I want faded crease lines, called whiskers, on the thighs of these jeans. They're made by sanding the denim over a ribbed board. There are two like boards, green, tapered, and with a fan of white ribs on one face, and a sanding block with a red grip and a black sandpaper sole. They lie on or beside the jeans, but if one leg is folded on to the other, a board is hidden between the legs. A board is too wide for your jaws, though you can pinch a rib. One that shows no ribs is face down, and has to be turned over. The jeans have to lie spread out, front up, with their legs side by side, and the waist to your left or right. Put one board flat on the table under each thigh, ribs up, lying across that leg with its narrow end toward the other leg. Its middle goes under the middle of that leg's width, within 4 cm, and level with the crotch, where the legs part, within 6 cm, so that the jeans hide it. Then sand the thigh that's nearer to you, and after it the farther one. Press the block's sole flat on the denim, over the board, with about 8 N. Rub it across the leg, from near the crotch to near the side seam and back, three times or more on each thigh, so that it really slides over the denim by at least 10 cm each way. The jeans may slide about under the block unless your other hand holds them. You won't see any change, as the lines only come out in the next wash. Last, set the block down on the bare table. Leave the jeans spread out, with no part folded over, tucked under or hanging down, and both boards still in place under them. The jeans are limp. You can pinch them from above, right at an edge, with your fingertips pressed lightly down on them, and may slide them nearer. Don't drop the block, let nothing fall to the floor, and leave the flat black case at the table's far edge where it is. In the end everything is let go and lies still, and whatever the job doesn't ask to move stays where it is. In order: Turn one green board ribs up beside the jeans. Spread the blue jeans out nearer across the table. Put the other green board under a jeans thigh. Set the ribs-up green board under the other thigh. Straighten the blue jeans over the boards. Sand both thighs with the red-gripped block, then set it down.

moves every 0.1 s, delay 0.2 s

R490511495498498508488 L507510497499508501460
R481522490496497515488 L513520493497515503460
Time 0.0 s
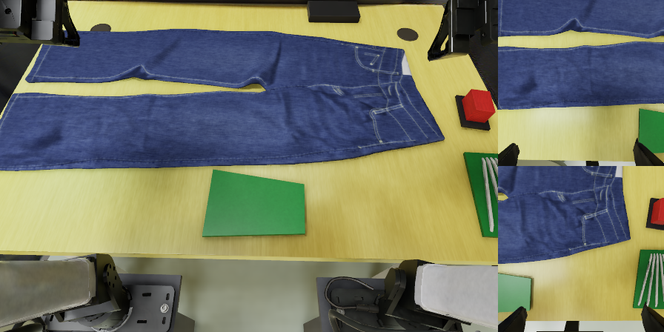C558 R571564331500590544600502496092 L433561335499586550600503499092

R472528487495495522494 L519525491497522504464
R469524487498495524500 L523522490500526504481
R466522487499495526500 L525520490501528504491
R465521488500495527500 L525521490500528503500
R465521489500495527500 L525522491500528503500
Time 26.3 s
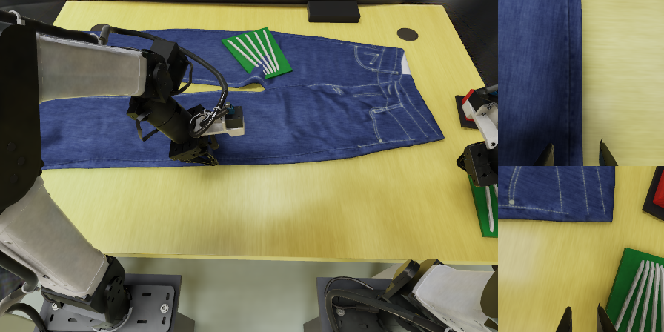C558 R600616323506586550597484516018 L483630337549587500502499400035

R534480495505503500500
R536483493505502499500
R541486490504502499500
R531484497506499497500
R531489498505501497500
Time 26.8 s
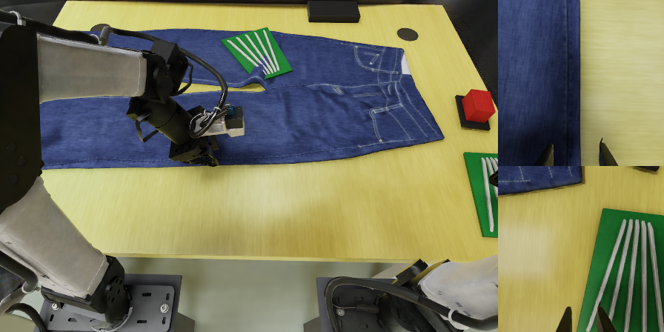C558 R612618314502591542600496503018 L483631336550587500502498400035

R532494496503503499500
R536499493502505500500
R530494497503503498500
R524496502504500495500
R521498505505498492500
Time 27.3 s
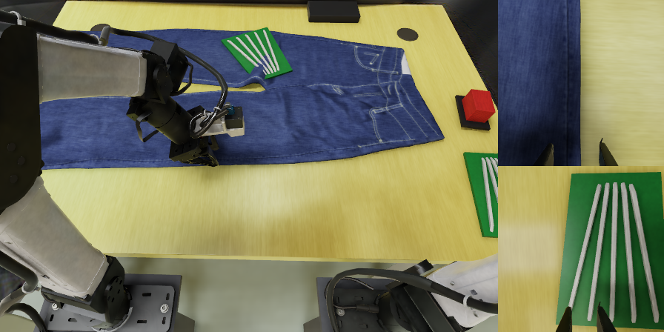C558 R621623307497593538600506493018 L483631336550587500502498400035

R519502505505498492500
R516503504505498493500
R512503503504498495500
R512501504504498494500
R512498505505498494500
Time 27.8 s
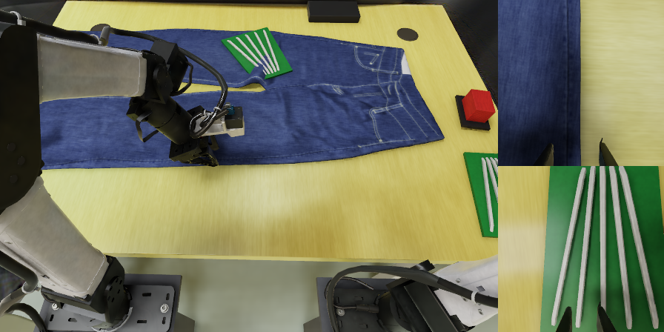C558 R624629306497593537599507491018 L483631336550587500502498400035

R511497505505497494500
R511498505505497494500
R511498506505497493500
R511497506505497494500
R511494507505498494500
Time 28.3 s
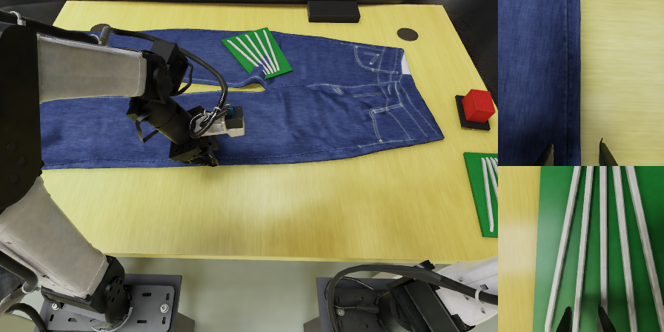C558 R624632305497593537599507491018 L483631336550587500502498400035

R511491507505498494500
R511490507505498493500
R511489507505497493500
R511489507505497493500
R509489506505498495500
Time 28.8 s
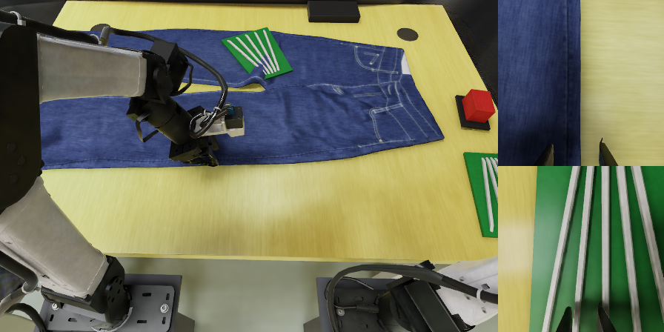C558 R624634305497593537599507491018 L483631336550587500502498400035

R507490505504498496500
R506490505504499497500
R506491504503499497500
R506492503502500497500
R505494503
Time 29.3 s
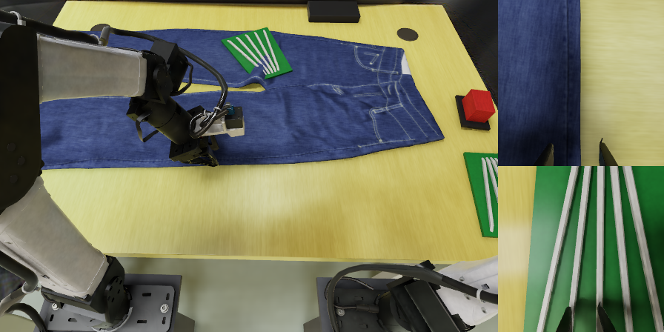C558 R625633306499592539600504493018 L483631336550587500502498400035

R504496502
R502498501
hold
hold
hold
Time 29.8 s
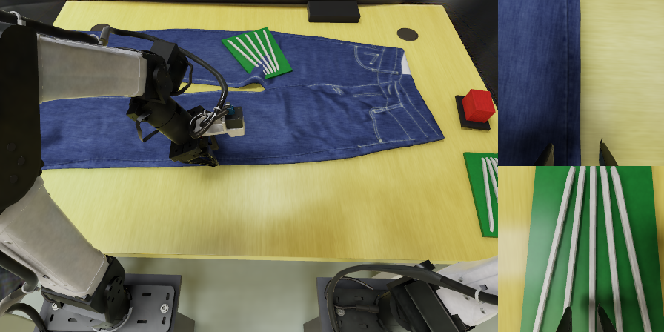C558 R627632307501591541600502494018 L483631336550587500502498400035

R504500500 L500504501
R508500500500502500500 L500507501
R506503499 L500511500
R502508498 L499513499
R499513497499502503500 L499515498
R498516497499501504500 L499516498
R496518496498501505500 L499516497497500501500
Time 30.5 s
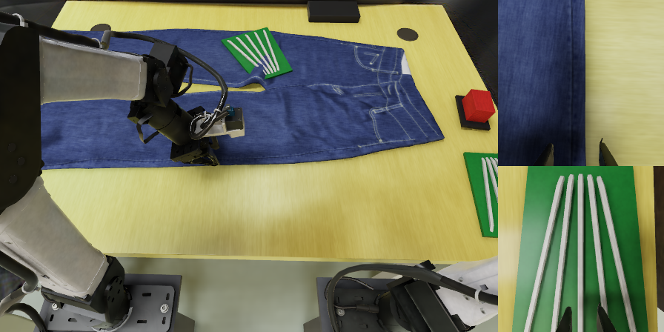C558 R630630308504591542600499493018 L483632337550586502502502400035

R494521496498501505500 L499513496497500501500
R494521496498501505500 L499511496497500502500
R491522496498501505500 L499510497497500502500
R489522495497501507500 L499509498497500501500
R487520494497501507500 L498509498497500501500
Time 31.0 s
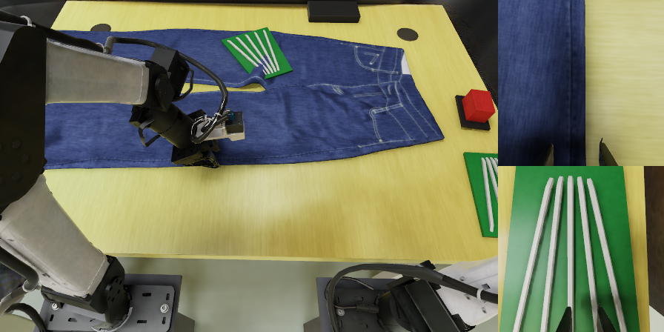C558 R632631308506590543600496493018 L483634337550586503502502400035

R487519494497501507500 L499509498496500501500
R487518494497501507500 L499507498
R488518494497501507500 L499503500
R488518494497501507500 L499502500
R489515495498501506500 L499502500
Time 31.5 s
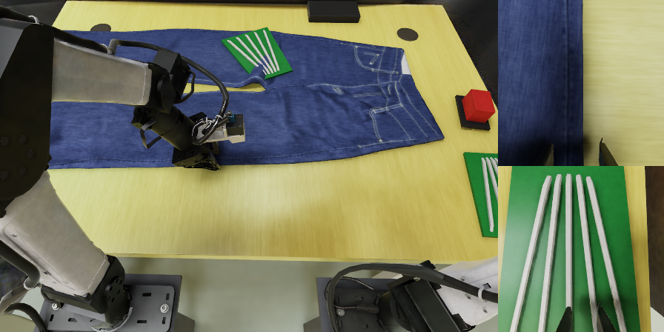C558 R632632308506590543600497493018 L483635337550587501502500400035

R493509496499501503500
R493509496499501503500
R493508496498501503500
R493508496497501503500
R494508497497501503500
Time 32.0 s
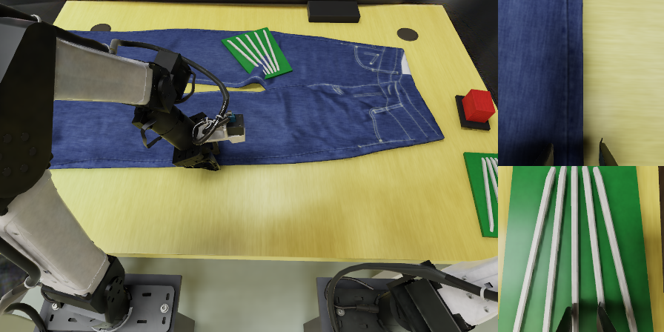C558 R631634308504590543600500493018 L483636337550587500502499400035

R494508496497501503500
R494508496497501503500
R494508496497500502500
R494508497497500502500
R494508496497500502500
R494508496497501502500
R497498497497501502500
R499488498497501502500
R501484499
R509479503
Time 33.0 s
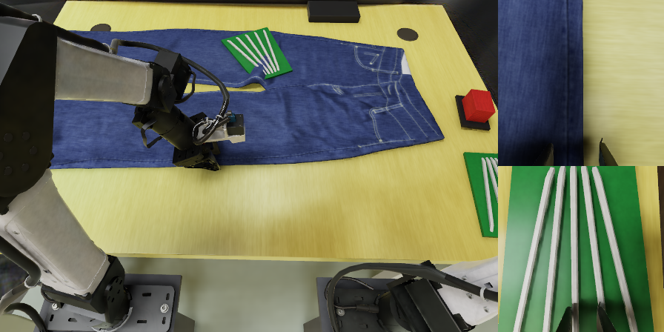C558 R629635307502591542600502492018 L483636337550587500502499400035

R513481506502499495500
R512484505503499494500
R510487505503499494500
R509487505503499494500
R508487505502499495500
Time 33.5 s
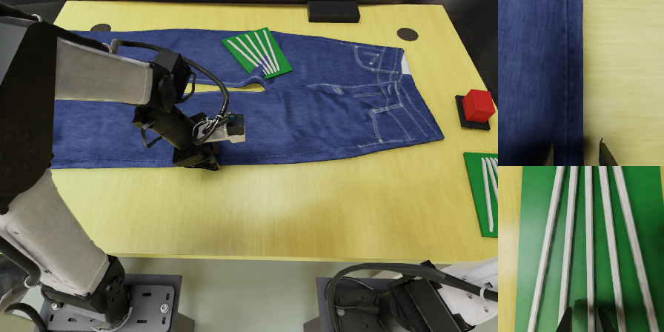C558 R627635305498592539599506491018 L483636337550587500502499400035

R508487505502499495500
R508487505502499495500
R508487505502499495500
R509487505502499495500
R509487504502499495500
R508488504502499495500
R508489504502499496500
R506493503502499497500
R503497502
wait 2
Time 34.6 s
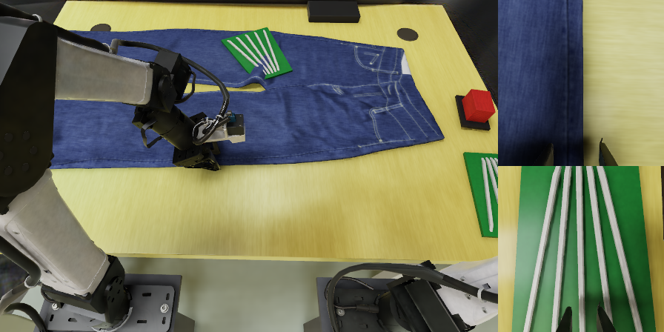C558 R629632306501592540600503491018 L483636337550587500502499400035

R499499502
R499499503
R498502503
R498505503
R497508502
R494512501
R492514501
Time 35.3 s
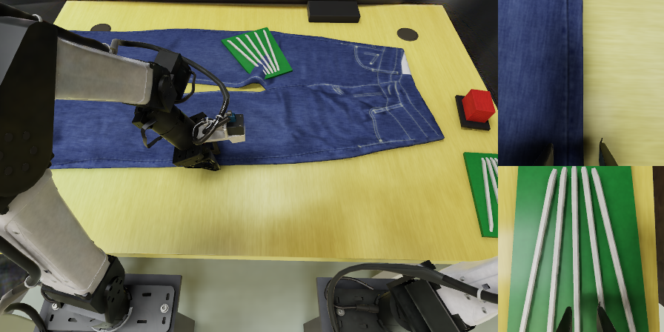C558 R630631307503591541600501491018 L483636337550587500502499400035

R490517500499499504500
R488520499499499505500
R487521499498499506500
R486521498498499506500
R486520498498499506500
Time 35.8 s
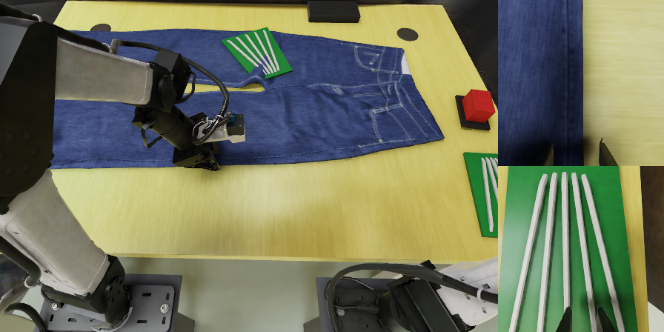C558 R632631307507590542600496491018 L483636337550587500502499400035

R486519498498499506500
R486517498498499507500
R487517498498499507500
R489514499499499505500
R492509500499500504500
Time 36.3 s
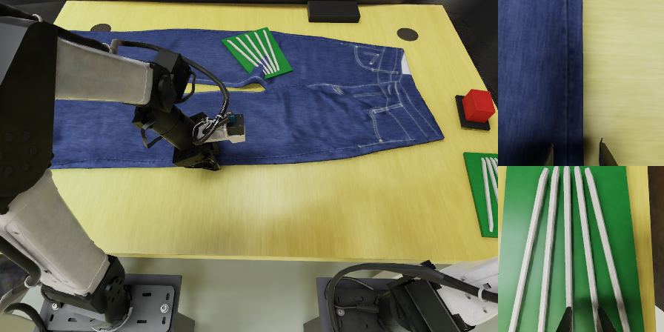C558 R631634307506591542600498491018 L483636337550587500502499400035

R492509499499500504500
R492508498498500503500
R493508498498500503500
R493508498498500503500
R493508498498500503500
R493508498498500503500
R493508498498500503500
R493508498498500503500
R493508498498500503500
R493508498498500503500
R493508498498500503500
R495498499498500503500
R498488501498500503500
R500485501
R511479503500501497500
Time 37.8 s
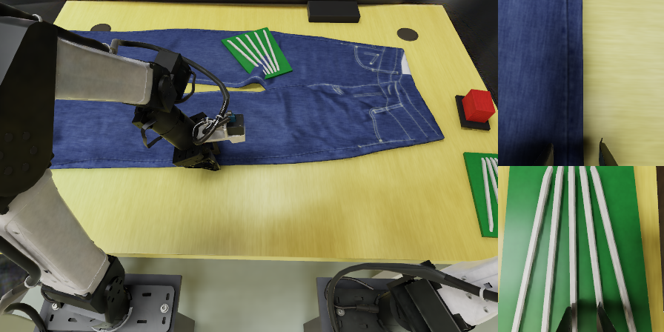C558 R629634307502591542600501492018 L483636337550587500502499400035

R515481502501501494500
R513485501502501494500
R511488500502501494500
R510488500501501494500
R510488499501501495500
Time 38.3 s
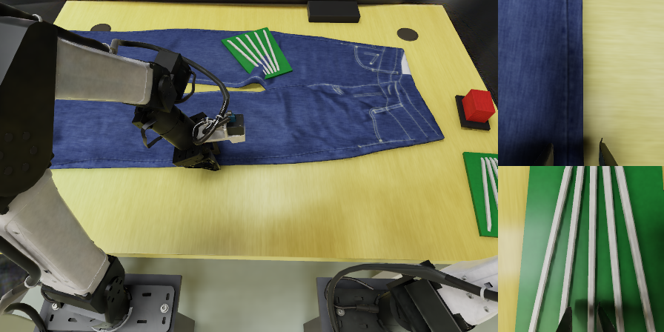C558 R626634307497592540600506493018 L483636337550587500502499400035

R510488500501501495500
R510488500501501494500
R510488500501501494500
R510488500501501495500
R509488500501501495500
R509489500501501495500
R508491500501501496500
R506495500
R505497500
R504497500
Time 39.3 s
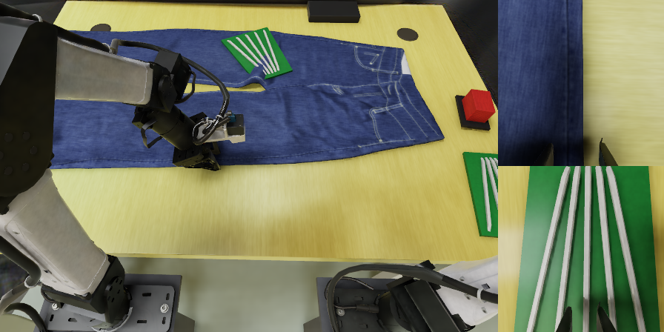C558 R627632307500592540600503493018 L483636337550587500502499400035

R504497501
R503498500
R502499500
hold
hold
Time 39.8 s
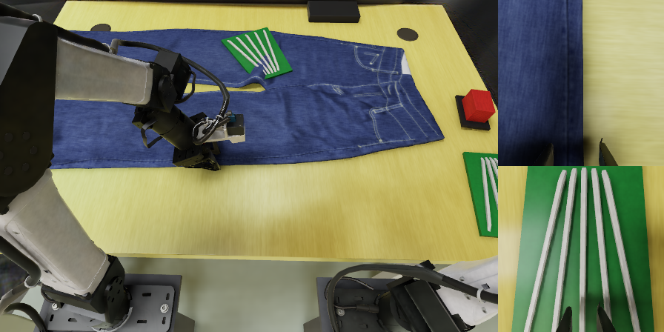C558 R628632308501591541600502493018 L483636337550587500502499400035

R500500500500502500500
R499500500
R498502500
R497505499
R496509499
R495512499499502502500
R492515498499502504500
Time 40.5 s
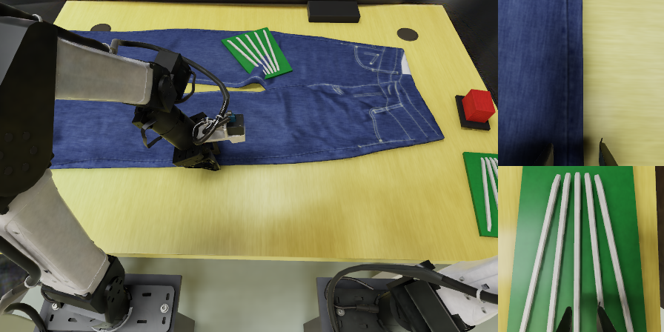C558 R630631308504591541600499492018 L483636337550587500502499400035

R489518497499502505500
R488520497498501506500
R488521496498501506500
R488520497498501506500
R487520496498501507500
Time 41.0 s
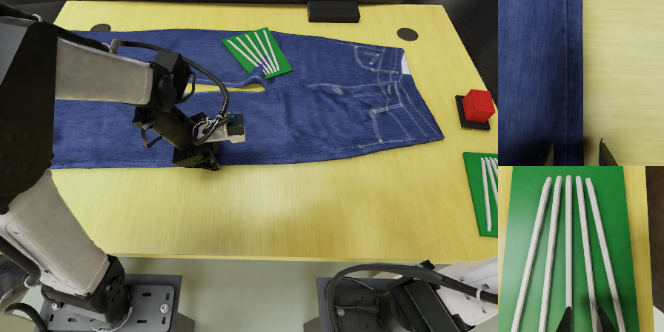C558 R631632309507590542600496491018 L483636337550587500502499400035

R487518496498501507500
R487517496498501507500
R487517496498501507500
R487517496498501507500
R490514497498501505500
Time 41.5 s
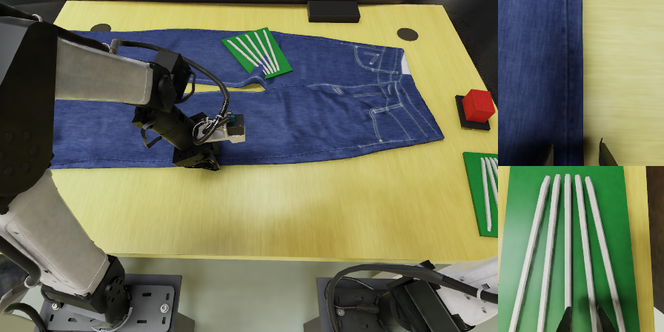C558 R631633308507590542600497491018 L483636337550587500502499400035

R493509498499501504500
R493509498499500504500
R493509498499500503500
R493509498499500503500
R493509498498500503500
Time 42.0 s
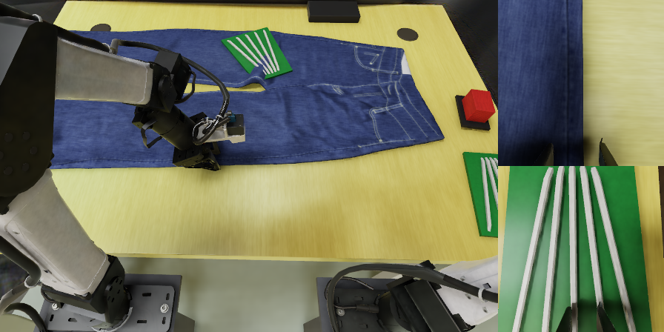C558 R630634308505591542600499490018 L483636337550587500502499400035

R493508498498500503500
R494508497498500503500
R494508497498500503500
R494508497498500503500
R494508497498499502500
R494508498498499503482 L500500500500500500466
R493508498498499503482 L500500500500500500466
R496508497497500502500 L499502497500500500488
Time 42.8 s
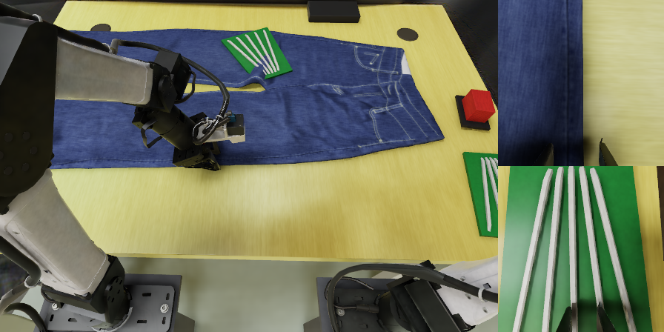C558 R630634308504590543599500490011 L484636337550587500502499400024

R496505496497500501500 L499501499500500500492
R498503497 L499501499500500500492
R497503497 L500501499500500500492
R497490497 L500479501500500501492
R497476497 L500458503
R500462498 L501439514503501501492
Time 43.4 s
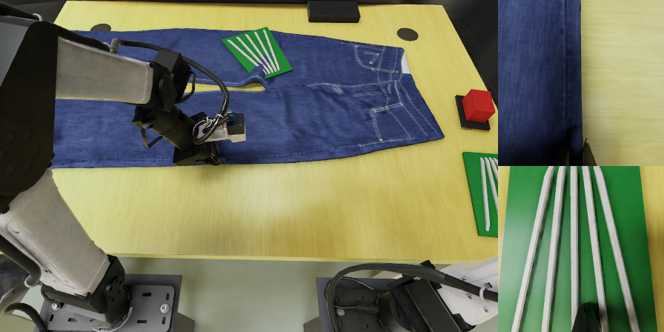C558 R629635308503590543599502490000 L484636337550586499502498400010

R507449502500500495500 L503424530509501499492
R517452507503499491500 L505438533513501498492
R518463508504499490500 L506448532514501497492
R513475507503499492500 L505456526512501497492
R509479506503499493500 L505458526511501497492
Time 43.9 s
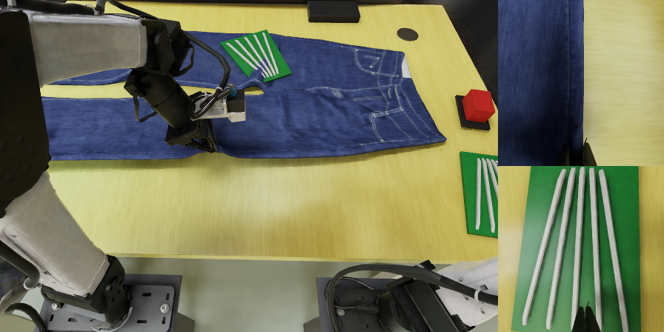C558 R626628306497592538599507489000 L483622337546588491502489401010

R510479506503499493500 L504462523510501497492
R509479506503499493500 L504466520509500497492
R509481505503499494500 L504470517507500496492
R506487504502499496500 L504472516506500496492
R502494503 L504472516506500496492
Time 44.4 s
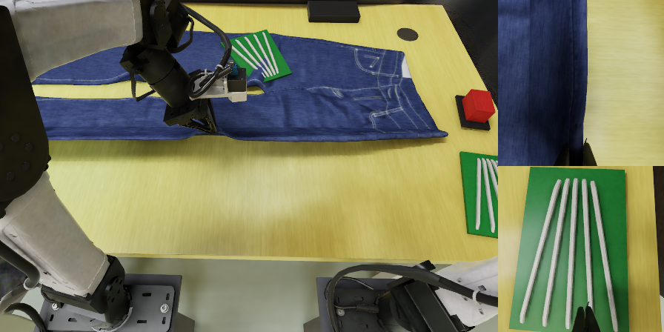C558 R628625307501592540599504489000 L483614342545589495501494400010

R499498502 L504472516506500496492
R499499501 L504472515506500496492
L504474514506500495492
L504477512507500495492
L504478511507500495492
